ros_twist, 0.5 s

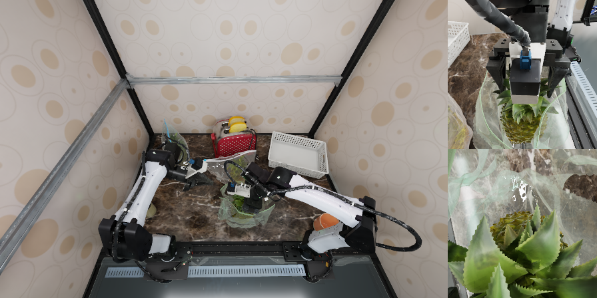R 166 -32 185, 7 34 -94, 98 -19 0, 82. L 192 116 302, -13 -92 -38, -99 14 -1, 0. Camera -126 65 886, 64 -1 -77, -1 -100 0

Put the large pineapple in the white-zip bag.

right_twist: {linear: {x: 0.000, y: 0.002, z: -0.008}, angular: {x: 0.00, y: 0.00, z: 0.00}}
right_gripper: {position: 0.082}
left_twist: {linear: {x: 0.000, y: 0.000, z: 0.000}, angular: {x: 0.00, y: 0.00, z: 0.00}}
left_gripper: {position: 0.000}
